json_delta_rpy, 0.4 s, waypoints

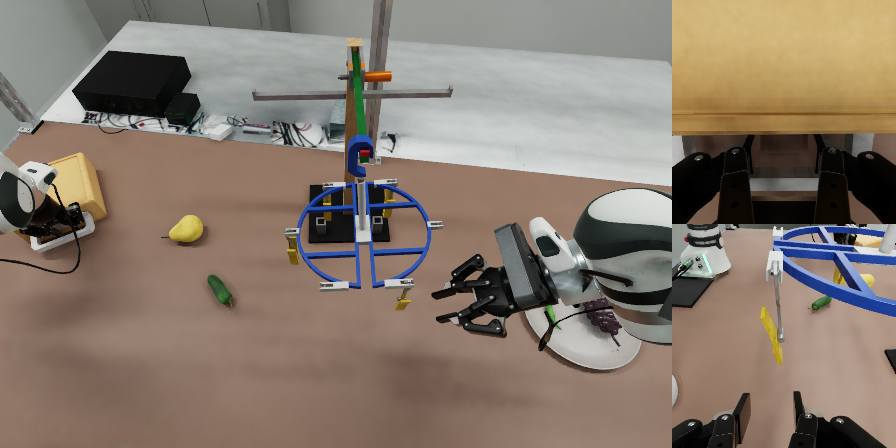R 412 -159 239, -13 78 -61, 99 16 0, 40. L 577 776 25, 14 11 -98, 61 -79 0, 44. Camera 147 -15 839, 56 9 -82, 15 -99 0

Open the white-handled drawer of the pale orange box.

{"right": {"position": {"x": 2.3, "y": 2.7, "z": -5.6}, "rotation": {"roll": -0.1, "pitch": 0.2, "yaw": -1.0}, "grip": 0.45}, "left": {"position": {"x": 0.4, "y": 0.0, "z": 1.2}, "rotation": {"roll": -0.2, "pitch": 0.3, "yaw": -0.1}}}
